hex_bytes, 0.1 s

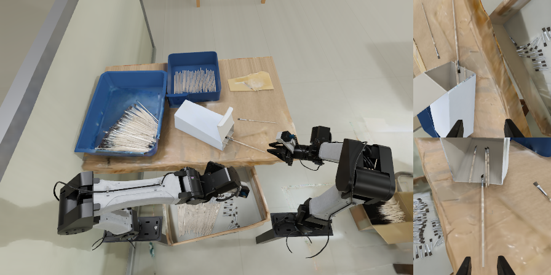R 249 808 397, -82 43 37, 40 -1 92, 26. L 32 725 267, 29 75 59, -32 66 -68, 39. Camera 861, -2 87 49, 100 2 0

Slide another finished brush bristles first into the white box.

7E77FD85C8037F4808B9B80080080080080080093B
